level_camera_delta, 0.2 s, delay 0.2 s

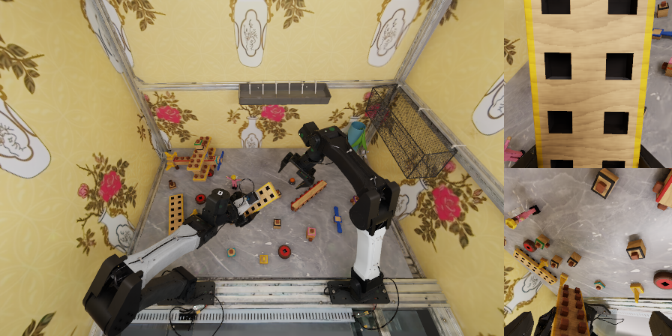R 138 655 499, -50 87 -3, 72 40 -57, 88. L -11 698 407, 70 45 55, 46 31 -83, 63. Camera 882, -1 76 65, 100 2 0

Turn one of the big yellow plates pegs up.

R473488462469501533501 L509478504509504495459
